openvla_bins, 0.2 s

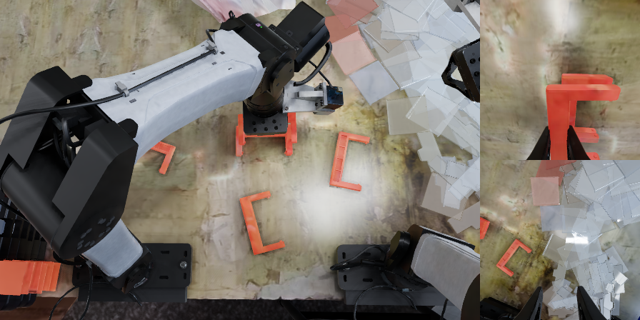R 297 -119 540, -9 -4 100, 90 -42 6, 37. L 45 -74 688, 10 18 98, 2 98 -18, 18. Camera 708, -6 -25 -97

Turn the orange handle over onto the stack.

128 128 128 128 128 128 102 128 128 128 129 128 128 0
